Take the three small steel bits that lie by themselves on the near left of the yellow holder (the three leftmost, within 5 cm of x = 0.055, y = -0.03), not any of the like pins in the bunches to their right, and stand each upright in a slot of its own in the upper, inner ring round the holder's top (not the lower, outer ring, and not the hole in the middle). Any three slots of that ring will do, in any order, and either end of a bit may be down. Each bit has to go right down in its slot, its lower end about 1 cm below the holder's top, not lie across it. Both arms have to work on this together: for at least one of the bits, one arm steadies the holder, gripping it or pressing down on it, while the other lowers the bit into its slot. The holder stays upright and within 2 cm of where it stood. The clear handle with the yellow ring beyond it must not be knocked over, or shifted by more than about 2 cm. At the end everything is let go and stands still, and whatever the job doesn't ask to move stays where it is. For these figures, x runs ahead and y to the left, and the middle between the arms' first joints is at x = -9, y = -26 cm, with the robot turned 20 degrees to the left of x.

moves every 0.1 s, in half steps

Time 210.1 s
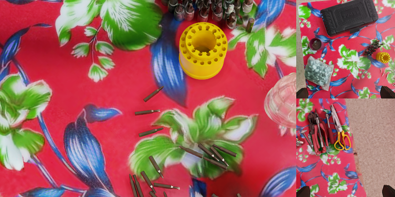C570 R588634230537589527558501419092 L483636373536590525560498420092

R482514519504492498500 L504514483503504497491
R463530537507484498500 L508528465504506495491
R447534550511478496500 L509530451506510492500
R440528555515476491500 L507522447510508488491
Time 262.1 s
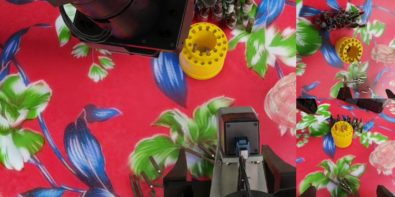C570 R518693307498552585600499503078 L505684333533594507592469474003

L531476500448472497498
L531474500448472497498
L531474500448472497498
L533472501450474495498
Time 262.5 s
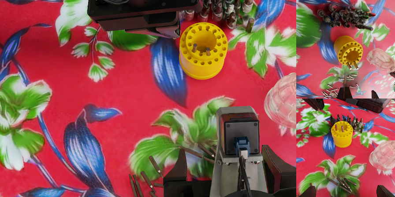C570 R518693307498552585600499503078 L507684335530595489595469497003

L533472501450472495498
L531472500448472497498
L531472500448472497498
L531472500450472498498
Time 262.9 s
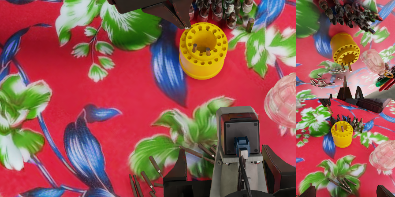C570 R518693307498552585600499503078 L509684337531591471595473519003

R493500515506510499500 L528470500450472498498
R486502533511522499500 L528470500450472498498
R483510556513530497500 L528470500451472497498
R490510576514538499500 L527470499451472497498
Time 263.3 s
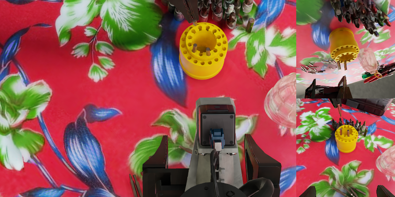C570 R514694311502549587600498499078 L511684338534584457592482536003

R501498562513534500500 L524470496464478497498
R508500563514536499500 L522468495463478498498
R511500573517538498500 L521468496460476499498
R509502559514530499500 L520472498467480499498
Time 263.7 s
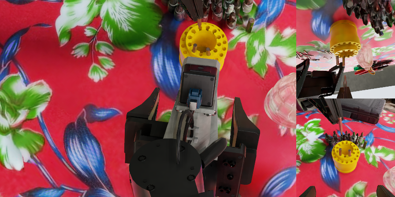C570 R512696322516543589599497483078 L512683338538576447587491549003

R514508553513528500500 L513490503480484502498
R517506555514528499500 L508504506489488504498
R514504550511524499500 L504506508493490505498
R514508540508518499500 L502506507495492506498
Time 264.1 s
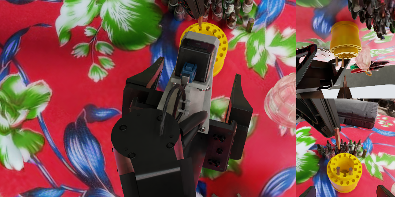C570 R513698331527538589596497472078 L512684339539573444584497554003

R515504538507514501500 L502504504496494505498
R515506538506512499500 L502504504496494505498
R514506527504508501500 L503502503497496503498
R514506521503506500500 L500504503497496503498
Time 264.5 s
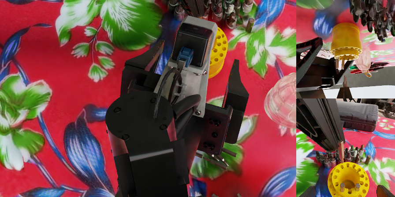C570 R513699336530536589595498469078 L512685339539573444583498555003

R516508521502506501500 L502506504497494503498
R517506524502506501500 L500506503499494504498
R517504517502506501491 L499508504498494506498
R517504511500506500491 L499510504498494506498
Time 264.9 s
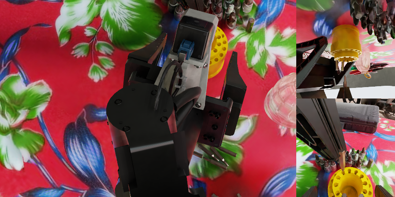C570 R514700338530535589595498468071 L512685339539573444583499556003

R514506509500504500485 L498512506498494506498
R514506509500504500489 L498512506499494507498
R515506507500504500479 L498512506501494506498
R515506507500504500483 L498512506501496506498
